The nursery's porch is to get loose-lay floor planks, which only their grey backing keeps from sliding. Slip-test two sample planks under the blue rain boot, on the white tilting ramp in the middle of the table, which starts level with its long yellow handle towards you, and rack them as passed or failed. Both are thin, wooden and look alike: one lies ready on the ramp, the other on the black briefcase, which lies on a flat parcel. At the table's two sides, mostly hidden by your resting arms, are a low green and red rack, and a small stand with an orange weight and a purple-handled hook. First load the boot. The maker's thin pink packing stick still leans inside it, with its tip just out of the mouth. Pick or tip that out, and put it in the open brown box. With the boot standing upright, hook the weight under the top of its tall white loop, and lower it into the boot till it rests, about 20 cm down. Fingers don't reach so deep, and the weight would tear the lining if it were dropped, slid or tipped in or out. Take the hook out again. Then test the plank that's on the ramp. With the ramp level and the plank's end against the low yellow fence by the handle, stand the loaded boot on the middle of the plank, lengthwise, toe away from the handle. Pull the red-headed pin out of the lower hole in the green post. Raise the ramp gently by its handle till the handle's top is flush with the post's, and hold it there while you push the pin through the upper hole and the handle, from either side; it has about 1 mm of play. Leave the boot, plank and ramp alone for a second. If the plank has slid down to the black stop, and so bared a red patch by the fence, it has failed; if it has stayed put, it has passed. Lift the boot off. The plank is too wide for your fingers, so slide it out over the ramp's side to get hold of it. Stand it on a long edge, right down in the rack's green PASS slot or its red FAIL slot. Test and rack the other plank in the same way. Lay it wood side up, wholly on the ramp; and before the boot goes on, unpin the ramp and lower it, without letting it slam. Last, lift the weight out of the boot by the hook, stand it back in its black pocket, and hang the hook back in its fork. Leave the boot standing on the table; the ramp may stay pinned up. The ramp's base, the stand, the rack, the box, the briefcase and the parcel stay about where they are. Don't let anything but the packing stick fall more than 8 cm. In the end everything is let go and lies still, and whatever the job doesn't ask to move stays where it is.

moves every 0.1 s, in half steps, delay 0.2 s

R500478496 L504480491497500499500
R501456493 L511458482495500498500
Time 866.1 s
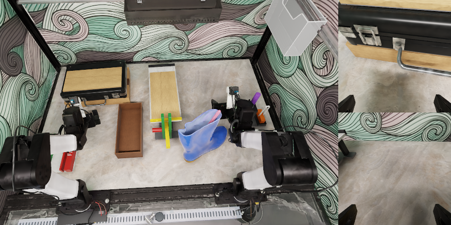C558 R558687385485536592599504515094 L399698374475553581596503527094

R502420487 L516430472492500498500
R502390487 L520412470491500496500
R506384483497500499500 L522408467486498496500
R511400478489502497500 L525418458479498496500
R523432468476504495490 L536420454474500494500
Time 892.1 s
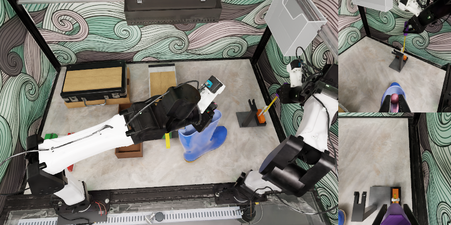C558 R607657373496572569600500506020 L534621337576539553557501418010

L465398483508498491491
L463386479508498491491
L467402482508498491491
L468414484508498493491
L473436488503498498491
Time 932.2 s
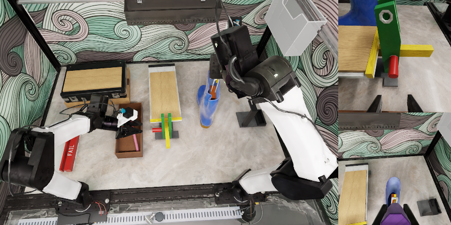C558 R540608366509554584600495492020 L471685347590543506507499400031

R491588549469496506490
R492586546469496506490
R492576534478496506490
R491566526484494504490
R493554516491494505490
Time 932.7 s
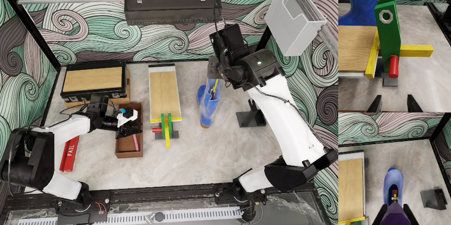C558 R541625374508570571600497491020 L471685347590543506507499400031

R495538512496496505490
R498526508
R498516505505496504490
R502518499
R502526496
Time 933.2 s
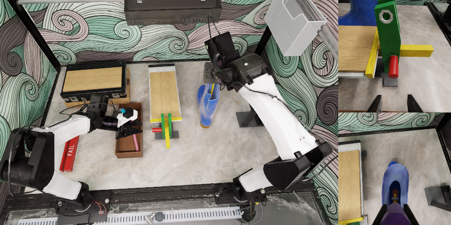C558 R540634376507572569600498492020 L471685347590543506507499400031

R502524499
R502530499493496499490
R503534498492496498490
R504538495490496499490
R503538494490496499490
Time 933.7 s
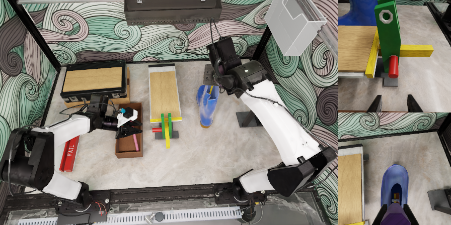C558 R540636376506570571600500492020 L471685347590543506507499400031

R503536494490496499490
R502536495490496499490
R502534495490496499490
R503528494490496499490
R503524494490496499490
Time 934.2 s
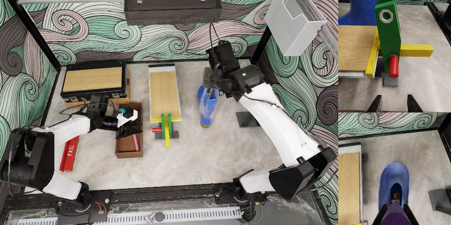C558 R540639377506570571600500492020 L471685348590544506507499400031

R502520492492496498490
R502520492490496499490
R502520492490496499490
R502518495490496499490
R501518493492496498490
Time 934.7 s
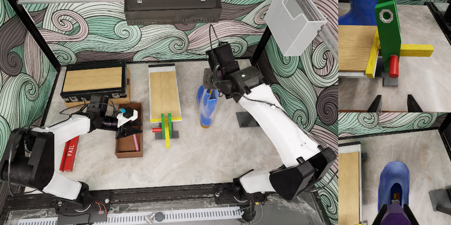C558 R540640377506570571600500492020 L471685348590544506507499400031

R501516493492498498490
R501516493494498497490
R502510495
R501508497
R501504497
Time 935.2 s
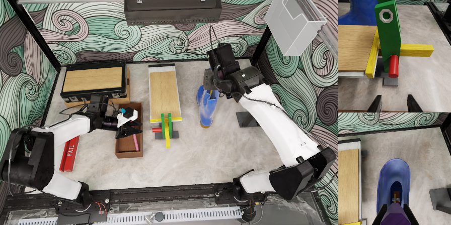C558 R540642376505571570600500494020 L471685347590544506507499400031

hold
hold
hold
hold
R501500490
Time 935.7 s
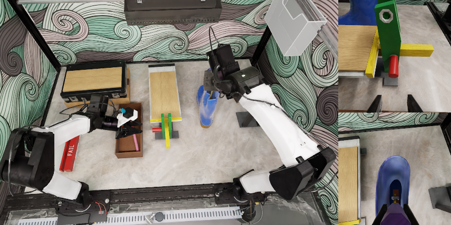C558 R540642376505572569600499494020 L471685347590544506507499400031

R500500479
R502500471
R502494462
R503488461
R503488461504504502490
R506492474503506501490
R505496484503506501490
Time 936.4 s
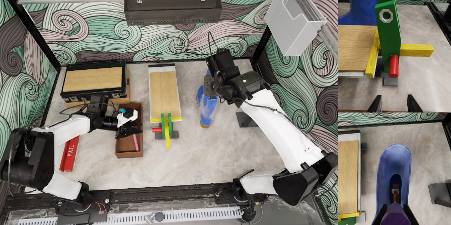C558 R540643370504573568600499496020 L471685347590544506507499400031

R505472493502506499490
R504448495
R502414496505504502490
R501400497507504501490
R500390484515504498490
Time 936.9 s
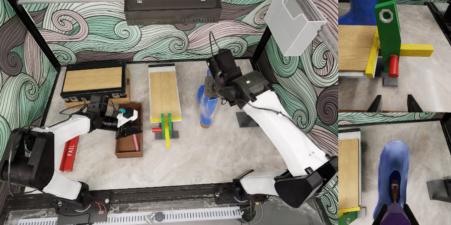C558 R540639368504573568600499495020 L471685347590544506507499400031

R500386472523504496490
R501376465534506495490
R506368467543508494490
R511378475543510494490
R515392482539510496490
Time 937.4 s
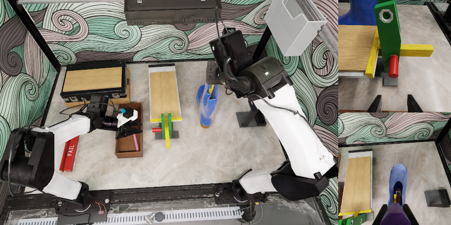C558 R537613365502560580600500498020 L471685347590544506507499400031

R519426489528510496490
R518452495520508498490
R515470498512508500490
R511474499510506501490
R508476498510504501490
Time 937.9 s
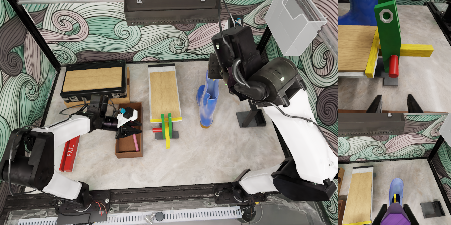C558 R537603363505549587600498495020 L471685347590544506507499400031

R505476497508504502490
R503480498508502502490
R503482498506502503490
R500492500
hold
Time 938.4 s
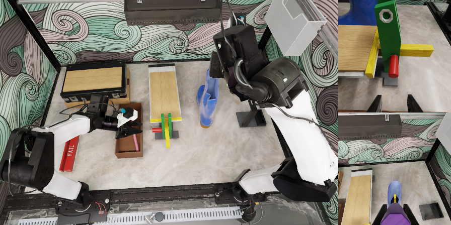C558 R539600363507546588600498493020 L471685347590544506507499400031

hold
hold
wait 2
R524500505498498501490
R550500506494496501490
R574502509492494502490
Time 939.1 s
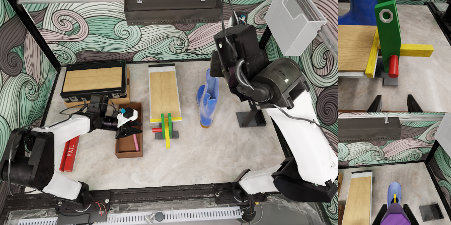C558 R539600363507546589600498493020 L471685347590544506507499400031

R579504506489488501490
R558508504488482500490
R541532516484478500490
R532550528481474499490
R529560532482474501490
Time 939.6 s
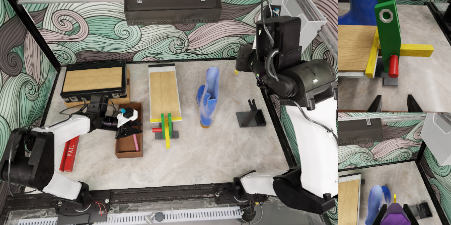C558 R557598365511548587599500487020 L471685347590544506507499400031

R522570536482476501490
R512572537486474503490
R511572540489476504490
R501550530493480504490
R504546532495482503490
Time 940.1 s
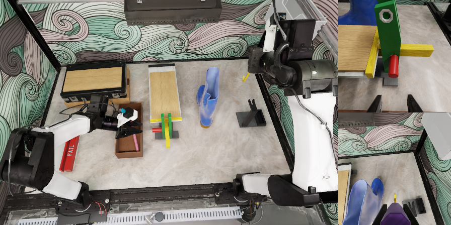C558 R568612371507560580600498493020 L471685347590544506507499400031

R509550536495482503490
R520572544490484503490
R515562535490486503490
R511564540490484503490
R514566540491484505490
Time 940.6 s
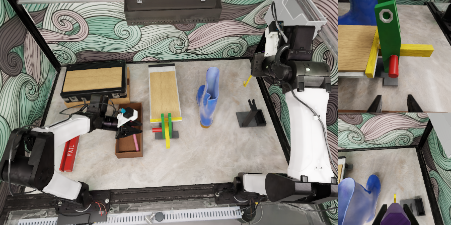C558 R573621376504563578600498496020 L471685347590544506507499400031

R523578545489484504490
R515566535490486503490
R513568534491486505490
R513572532491486505490
R521584537491486505490
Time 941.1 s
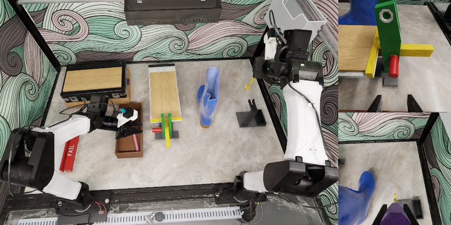C558 R579632382502568574600497499020 L471685347590544506507499400031

R514572529491488505490
R509576525492488507490
R506578519496488505490
R509592520496488505490
R509576516494490506490
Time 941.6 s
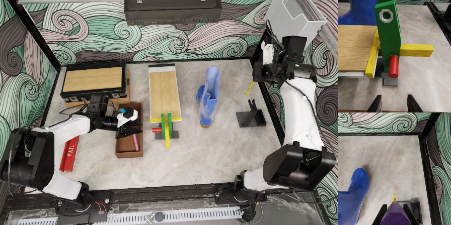C558 R583645387500571570600497503020 L471685347590544506507499400031

R504568511497492506490
R500560504501492506490
R499566498501492506490
R499556494501492506490
R498536497503492505490
